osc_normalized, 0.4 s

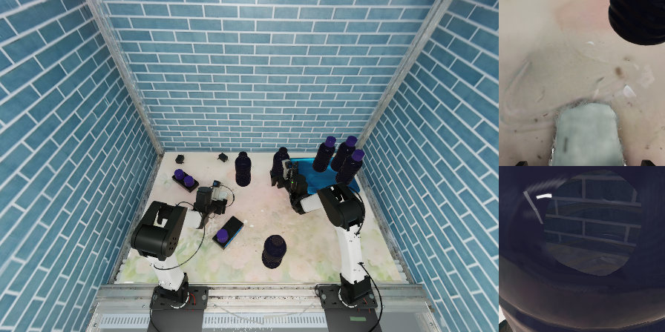R 542 -104 76, 93 33 -15, 33 -94 0, 93. L 401 199 23, 73 -26 -63, -33 -94 1, 72. Camera -115 70 882, 65 -2 -76, -1 -100 2

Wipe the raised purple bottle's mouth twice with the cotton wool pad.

[0.000, -0.003, -0.005, -0.002, 0.005, 0.001, -0.14, 0.000, 0.000, 0.000, 0.000, 0.000, 0.000, 0.33]
